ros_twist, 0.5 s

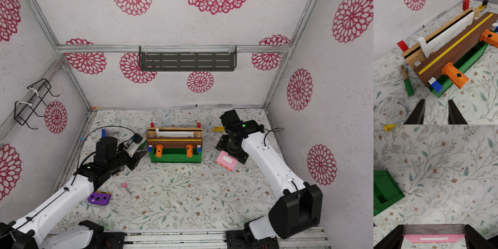R 294 -240 192, 27 -8 -96, -54 -84 -8, 79. L 316 142 191, 67 -52 -53, -68 -71 -17, 31. Camera -117 -51 881, 64 0 -77, -1 -100 -1

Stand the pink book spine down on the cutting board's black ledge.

right_twist: {linear: {x: 0.048, y: 0.096, z: 0.067}, angular: {x: -0.29, y: -0.37, z: 0.35}}
right_gripper: {position: 0.037}
left_twist: {linear: {x: 0.000, y: 0.000, z: 0.000}, angular: {x: 0.00, y: 0.00, z: 0.00}}
left_gripper: {position: 0.032}
